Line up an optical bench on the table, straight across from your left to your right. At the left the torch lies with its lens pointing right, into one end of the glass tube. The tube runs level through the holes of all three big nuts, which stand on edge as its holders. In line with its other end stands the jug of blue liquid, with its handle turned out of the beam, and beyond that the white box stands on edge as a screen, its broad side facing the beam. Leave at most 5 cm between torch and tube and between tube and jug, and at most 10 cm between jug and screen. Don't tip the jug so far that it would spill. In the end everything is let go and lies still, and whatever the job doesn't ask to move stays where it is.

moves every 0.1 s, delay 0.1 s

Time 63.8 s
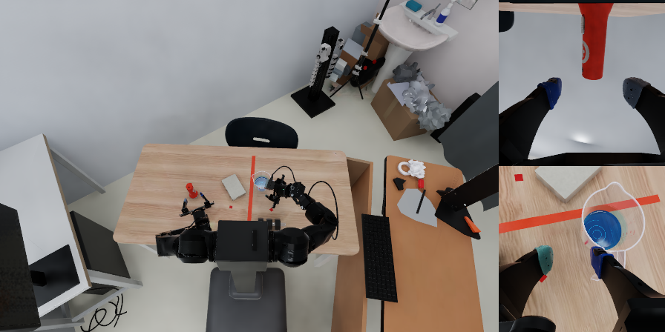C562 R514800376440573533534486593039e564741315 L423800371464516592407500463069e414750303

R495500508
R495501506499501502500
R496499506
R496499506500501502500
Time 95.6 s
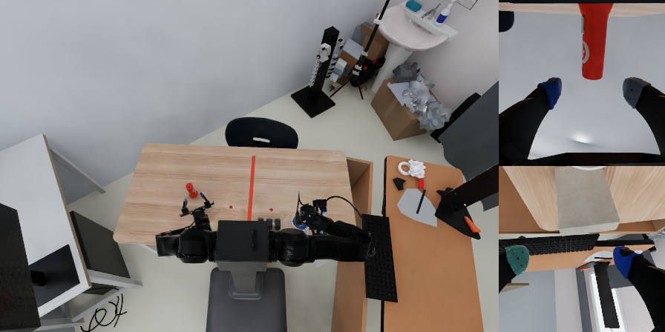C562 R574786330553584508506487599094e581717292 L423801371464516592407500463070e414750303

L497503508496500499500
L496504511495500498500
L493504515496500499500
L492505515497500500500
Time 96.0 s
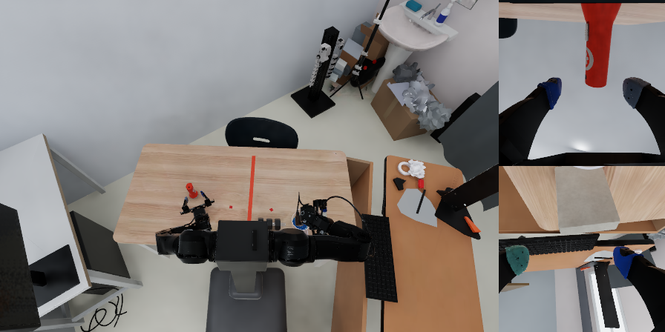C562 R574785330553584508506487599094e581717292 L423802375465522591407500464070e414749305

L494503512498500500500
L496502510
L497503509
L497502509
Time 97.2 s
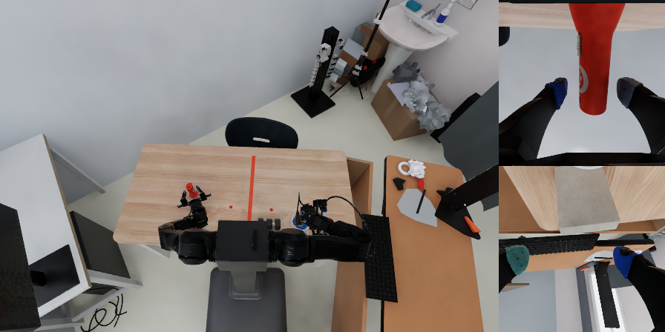C562 R574785330553584508506487599094e581717292 L418805383464525590407499463046e415749310

L500499501500500500463
L500500501500500500466
L500500500500500500466
L501499500500500500466
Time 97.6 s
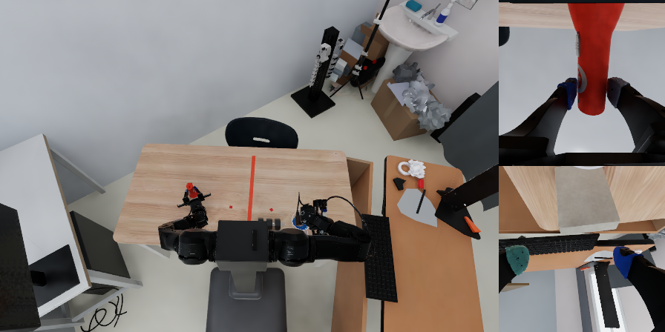C562 R574785330553584508506487599094e581717292 L418805383464525590407499463034e415749310

hold
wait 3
L500496500500500499490
L501492499500499498490
L503489496500498495490
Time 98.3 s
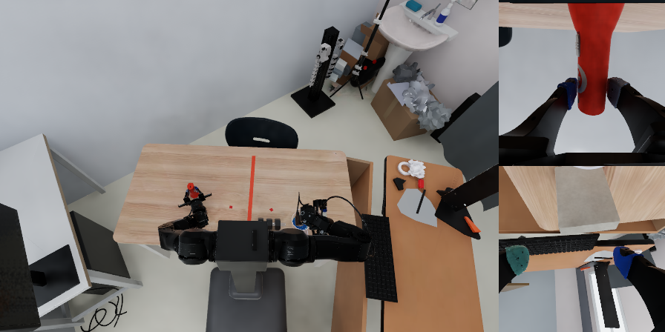C562 R574785330553584508506487599094e581717292 L419805383465526590407500463034e415749310

L504488493499497492490
L508490489498495487490
L510494485497494484490
L513497484496494483490
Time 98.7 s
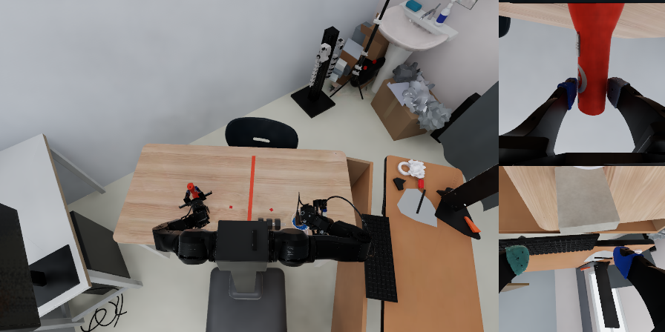C562 R574785330553584508506487599094e581717292 L422800380464533587410512458034e411746308

L513498484495494484490
L514500484494494484490
L514501484493493483490
L515502484492493484490
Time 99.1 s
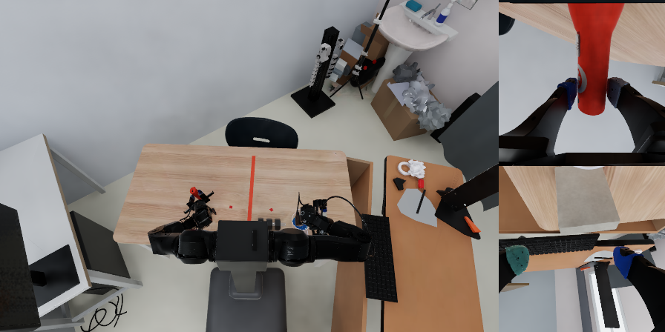C562 R574785330553584508506487599094e581717292 L427800373466549580419528448034e409745304

L516503485491493485490
L517505485491493486490
L517506485490493486490
L518507485489493486490e499496507
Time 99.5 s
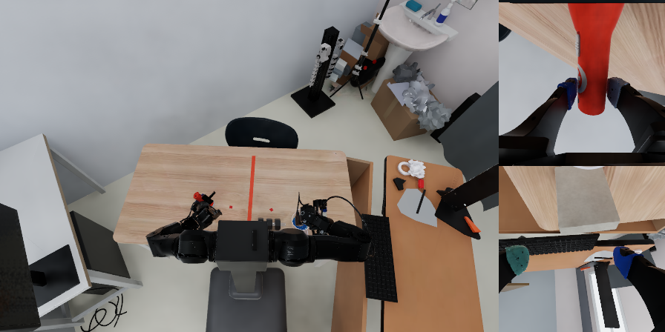C562 R574785330553584508506487599094e581717292 L434803366470569566434535433034e409745303

L519505488490494487490
L519504489490494488490
L518505488489493488490
L519505488489493488490
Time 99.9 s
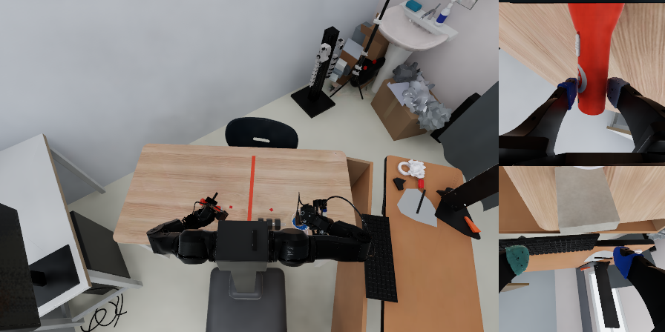C562 R574785330553584508506487599094e581717292 L441805360479584550448533421034e409744306

L520505489489493488490
L522506489488494487490
L520505489488494488490
L519505489488493489490
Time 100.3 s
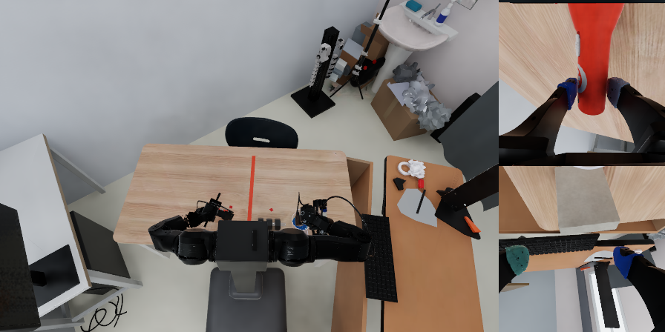C562 R574785330553584508506487599094e581717292 L450808354491594532461526412034e410744309

L521506489488494488490
L521506489488493489490
L521506489487493489490
L523506490487493489490e505498514
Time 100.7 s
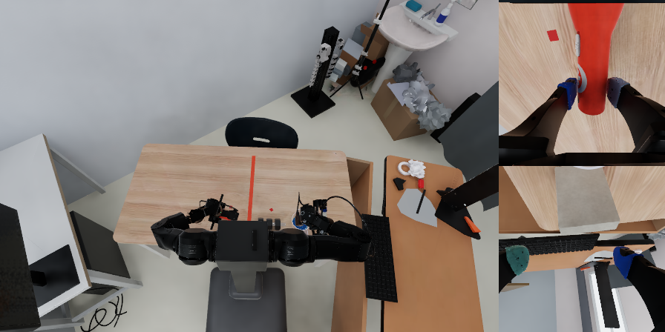C562 R574785330553584508506487599094e581717292 L457810349503599515472515405034e412745312

L521506491487493489490e505497515
L522507490487493490490
L522507491487492490490
L515504495492495494490
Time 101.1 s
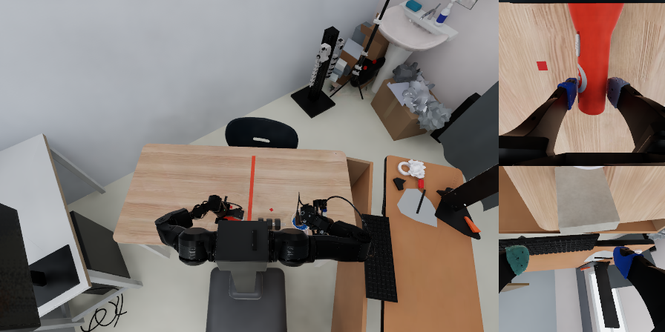C562 R574785330553584508506487599094e581717292 L466812344516599497482499402034e415745316

L511505496493495495490
L513507495492494494490e506501507
L513507495493495495490e506501507
L508507497495497497490
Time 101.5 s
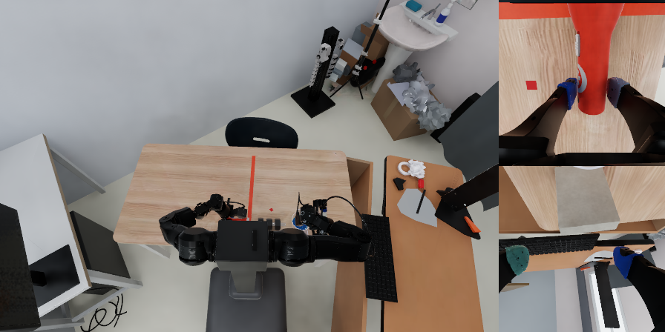C562 R574785330553584508506487599094e581717292 L472815342525596486489488401034e418747318

L507507498497498497490
L505508497497498498490
L505507496497498498490
L503508496
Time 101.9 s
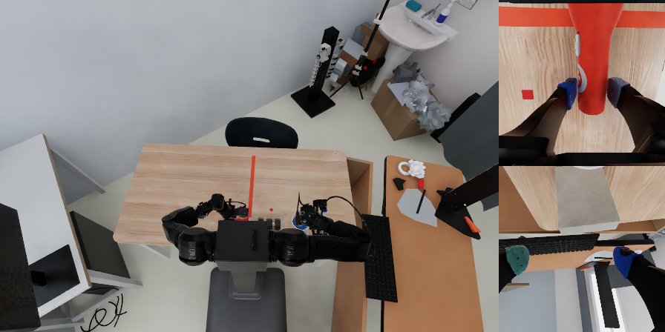C562 R574785330553584508506487599094e581717292 L474816342529595484492486401034e419748319

L502509496
L501508496
L501505496
L501502497
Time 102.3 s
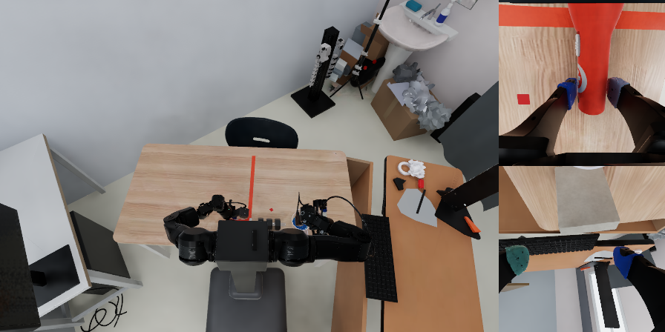C562 R574785330553584508506487599094e581717292 L474819342529594484493485401034e420749319

L502501497
L502501497
L501502497
L500501498
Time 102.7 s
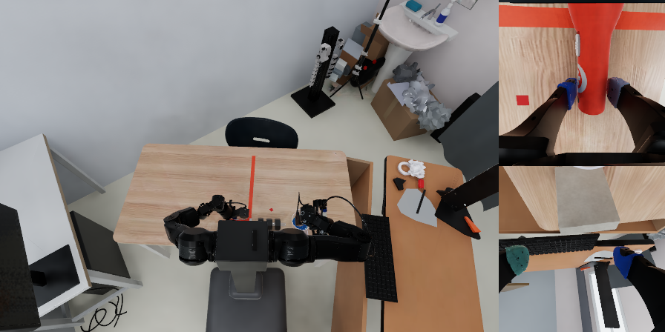C562 R574785330553584508506487599094e581717292 L475819341529594483493485401034e421749319

hold
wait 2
L500502499
L501504499
L501505499499500499490
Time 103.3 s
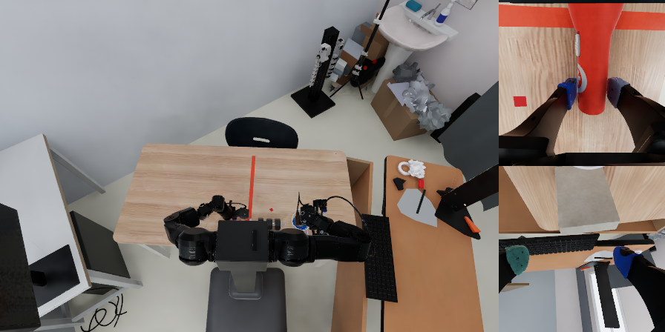C562 R574785330553584508506487599094e581717292 L475820341529594483493484401034e421749319

L501505499
L499504500
L500502499
L500502499499499501514
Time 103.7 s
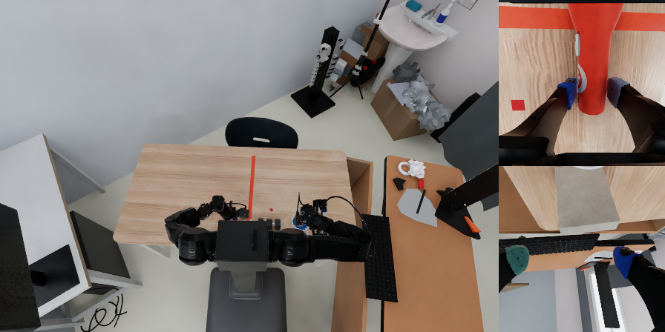C562 R574785330553584508506487599094e581717292 L475821341531593482492484402034e421750319

L500502499499499501514
L500502499500499500513
L498501500
hold
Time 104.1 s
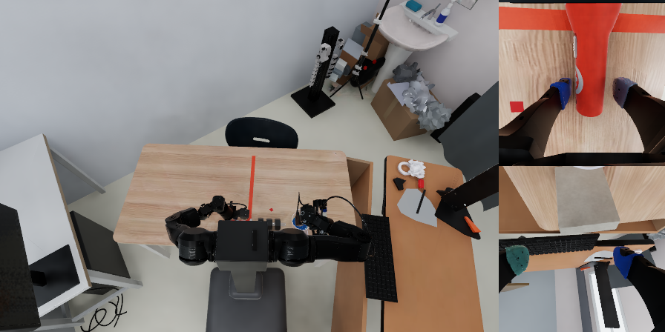C562 R574785330553584508506487599094e581717292 L475821341531593482493483402047e422750319

hold
hold
L498495501500501502500
L496489502500501504500
L495479500502501505500
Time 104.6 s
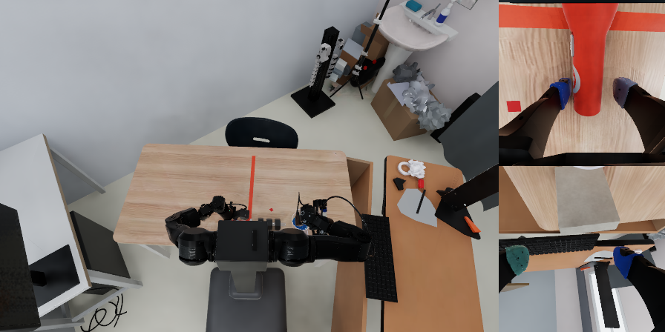C562 R574785330553584508506487599094e581717292 L475821340529594481493482402047e421749319

L493471498503500506500
L496466492502501504500
L498464490
L500470491501501501500
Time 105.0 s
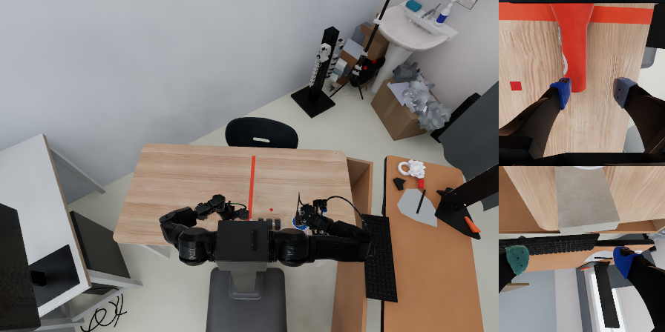C562 R574785330553584508506487599094e581717292 L472808336522596481493482402047e417746318

L502476493
L503486497
L500494501
L498498503
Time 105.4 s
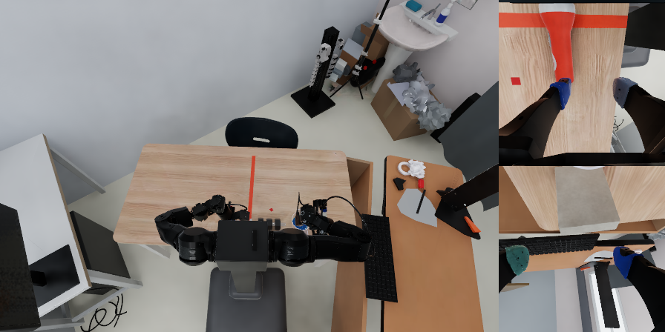C562 R574785330553584508506487599094e581717292 L473802333521596481492483402047e414743318

L498499503
L499499503
L499499503
L499499503
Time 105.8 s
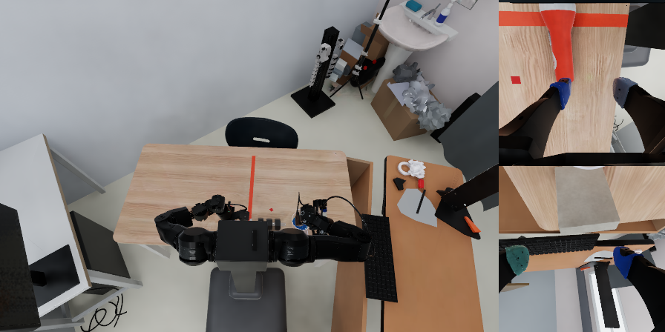C562 R574785330553584508506487599094e581717292 L473802333521596482492483402047e414743318

L500499502
hold
hold
hold
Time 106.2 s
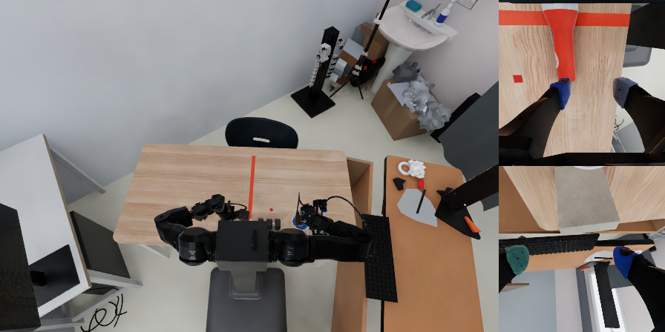C562 R574785330553584508506487599094e581717292 L473802334521596482493483402047e414743318

hold
hold
hold
hold
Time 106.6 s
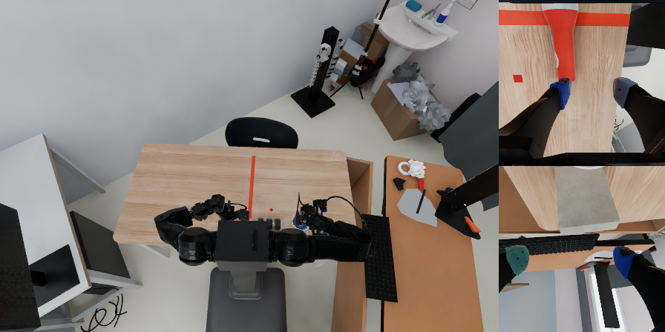C562 R574785330553584508506487599094e581717292 L473802334521596482493483402047e414743318

hold
hold
hold
hold
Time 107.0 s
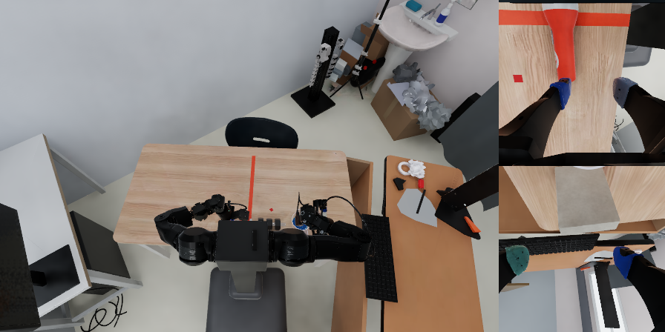C562 R574785330553584508506487599094e581717292 L473802334521596482493483402047e414743318

hold
hold
hold
hold
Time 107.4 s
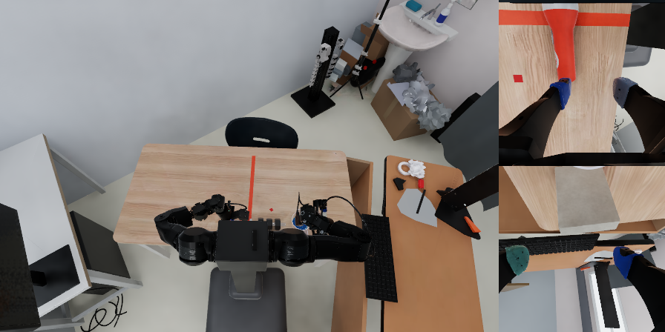C562 R574785330553584508506487599094e581717292 L473802334521596482493483402047e414743318

done
